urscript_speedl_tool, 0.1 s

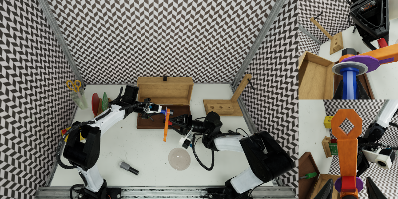R 99 676 401, -99 -1 17, 1 -100 -3, 52. L 47 675 472, 92 38 5, -15 50 -86, 19. Camera 879, -1 77 63, 100 2 0

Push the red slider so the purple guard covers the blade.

speedl(in_tool([0.000, 0.000, 0.000, 0.00, 0.00, 0.00]), a=5) # right
rq_move(224) # right
speedl(in_tool([0.000, 0.000, 0.000, 0.00, 0.00, 0.00]), a=5) # left
rq_move(255) # left
